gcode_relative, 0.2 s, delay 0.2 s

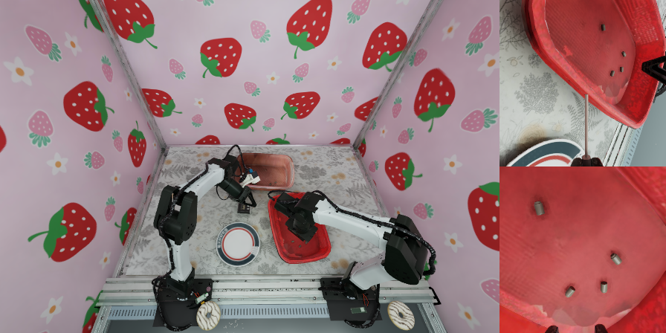R 174 -132 92, 6 -10 -99, -69 -73 3, 22. L 283 47 133, -29 -71 -64, -52 -45 73, 4. Camera -124 63 878, 63 0 -77, -1 -100 0

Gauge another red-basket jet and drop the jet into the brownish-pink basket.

T1 G91 G1 X0.2 Y-0.2 Z-0.7 A0.0 B-0.2 C0.0 S21.9
T2 G91 G1 X0.0 Y0.0 Z0.0 A0.0 B0.0 C0.0 S0.0
